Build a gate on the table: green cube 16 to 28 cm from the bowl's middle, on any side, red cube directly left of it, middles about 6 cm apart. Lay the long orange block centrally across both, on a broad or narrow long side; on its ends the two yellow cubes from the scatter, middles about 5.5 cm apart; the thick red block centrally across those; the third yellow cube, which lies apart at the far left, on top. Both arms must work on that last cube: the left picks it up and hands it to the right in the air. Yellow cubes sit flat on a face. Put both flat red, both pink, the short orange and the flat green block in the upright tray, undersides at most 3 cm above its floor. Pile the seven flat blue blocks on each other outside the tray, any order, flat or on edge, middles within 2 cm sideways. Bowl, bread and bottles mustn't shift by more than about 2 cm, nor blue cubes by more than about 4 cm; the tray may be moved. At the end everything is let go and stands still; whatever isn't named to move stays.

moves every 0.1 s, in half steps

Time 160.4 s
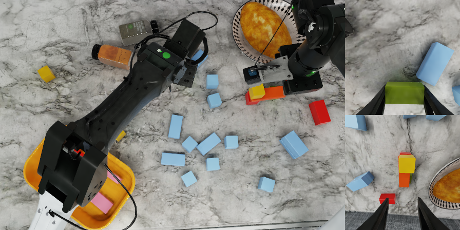C576 R564661312502600499488501599048 L502686331511593536596500471058

L501532484491502501460
L501532484491502501460
L501532484491502501460
L501514487494502499490
L503498490498502497490
L505484494499502496490
L507472500503502493490
L501444492507504490490
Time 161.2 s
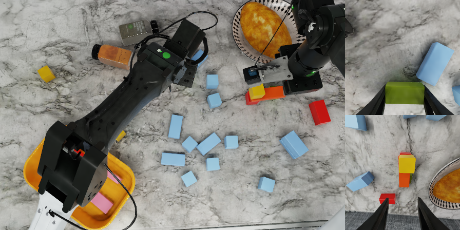C576 R564661312502600499488501599048 L502686331511593536596500471058

L493418483512506486490
L493414483512506486490
L483402473513506488490
L477392472518508487490
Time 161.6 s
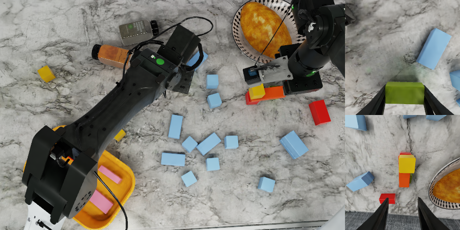C576 R564661312502600499488501599048 L500685325513593534595498470058

L464388457517510490490
L476394477519510489490
R484500499499498506500 L474398481519510489490
R469500495497494510500 L467406474517508490490
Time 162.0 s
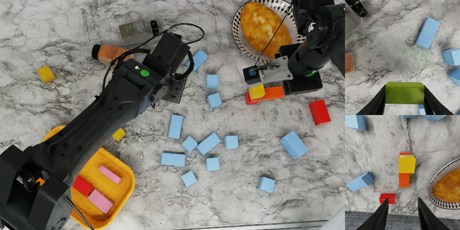C576 R564661312501600499488501599048 L494676316516593535594497466058

R457502491497492512500 L450412455514508495490
R460502492497494512500 L462416471514508495490
R438502485494490516500 L463412472517508493490
R420502481494486522500 L457418464514510492490
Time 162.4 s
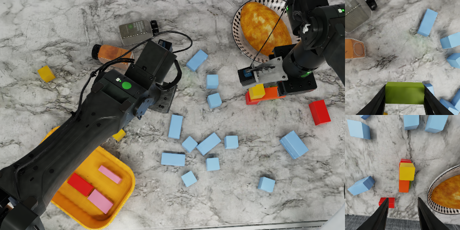C576 R559661311497600498484501599048 L488670309516592535593498463058

R404504476491484526500 L444422446511510495490
R424504480492488520500 L459426468513508493490
R422504480492488520500 L461428466514508492490
R416506479491486521500 L457438457513510493490
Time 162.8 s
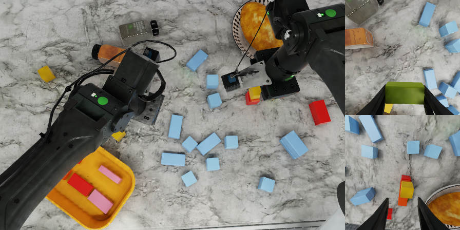C576 R548661308488599495477502597048 L481665302518592535592497461058

R402508477490484524500 L444444442512510496490
R417508481491488521500 L458440459514508495490
R417508483491488521500 L458442459515510494490
R413506486492488523500 L455452454515510494490
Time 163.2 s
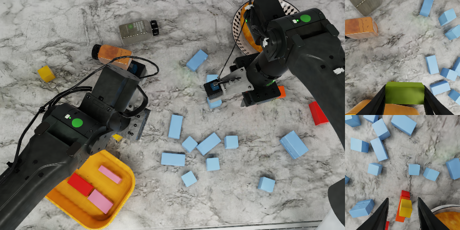C576 R536662305481598490468503595048 L474661293519591536591498458058

R400504483491486526500 L442460440514510495490
R415500487494488522500 L458458459514508495490
R413496489495488523500 L461460459515510494490
R410496488493488525500 L456470453515512494490
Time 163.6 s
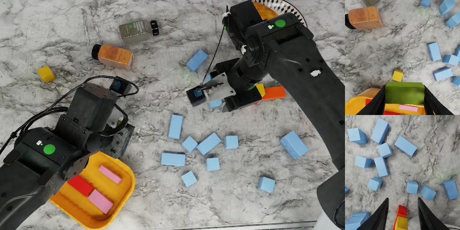C576 R526663302474596486461503592048 L468659287520590538590498455058

R396498486493484527500 L443480438514512495490
R415498487494488522500 L460474458514510495490
R414498483492488523500 L464480457514510495490
R412496484492488523500 L462492451512512496490
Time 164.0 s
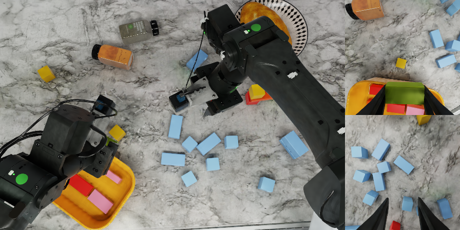C576 R514664299467592481454502589048 L460660277522590538588499452058

R400496483491484526500 L448504434510512497490
R414498483492488523500 L461492452512510496490
R413498479492486523500 L463494452514512495490
R410496478490486524500 L461500449512512496490
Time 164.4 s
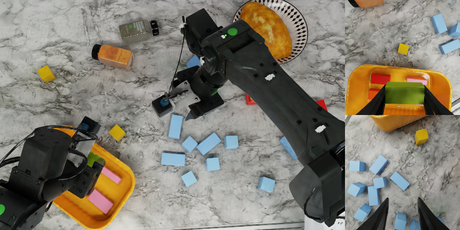C576 R503664297461589476448500585048 L453662268523589539586500450058

R397496480490484527500 L452508436512514496490
R414498480491486521500 L467500455512512496490
R416498476489486523500 L474510464512512499490
R414496473487486524500 L477524472510512500490
